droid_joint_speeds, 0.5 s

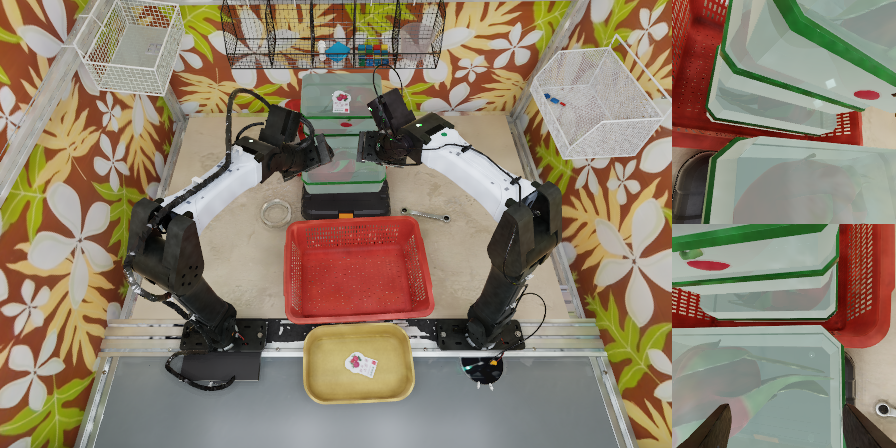R joints 34 101 94 -46 6 35, 395 -57 210, 54 24 -81, 3 -96 -27, 68. L joints -26 92 75 -29 8 -41, 391 86 194, 54 -42 -72, 3 -85 52, 91. Camera -185 27 887, 49 1 -87, 0 -100 -1

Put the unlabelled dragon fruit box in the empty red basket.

[0.10, -0.27, -0.15, -0.19, -0.01, 0.10, 0.27, -0.19, -0.26, -0.07, -0.19, -0.01, -0.14, 0.03]
